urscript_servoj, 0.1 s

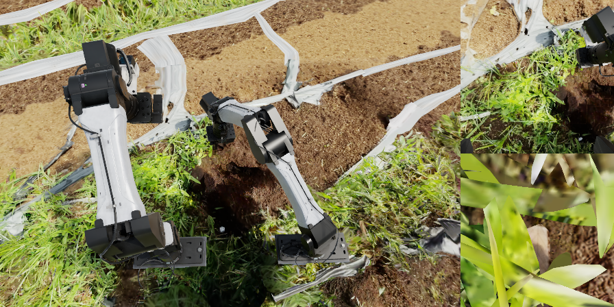R joints 32 149 114 -48 1 23, 429 60 281, 9 5 -99, 15 -99 -4, 48. L joints 13 77 99 -84 7 11, 276 252 674, 49 -1 -87, -1 -100 1, 95. Camera -162 44 1237, 49 -2 -87, -3 -100 1
servoj([0.5652, 2.6056, 1.9828, -0.8408, 0.0096, 0.4089]) # right
rq_move(126) # right
servoj([0.2257, 1.3361, 1.7194, -1.4593, 0.1256, 0.1944]) # left
rq_move(0) # left

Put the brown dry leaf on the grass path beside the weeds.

servoj([0.5618, 2.6158, 1.9683, -0.8192, -0.0161, 0.3993]) # right
